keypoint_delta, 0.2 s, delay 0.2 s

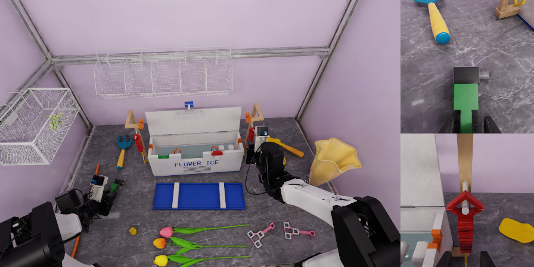R 206 631 512, -6 31 95, 100 0 7, 30. L -371 782 374, 23 56 79, 96 0 -28, 31. Camera 809, -1 74 67, 100 1 0

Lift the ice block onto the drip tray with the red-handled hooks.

R500500500495499500504499500 L475448472473488519480481509
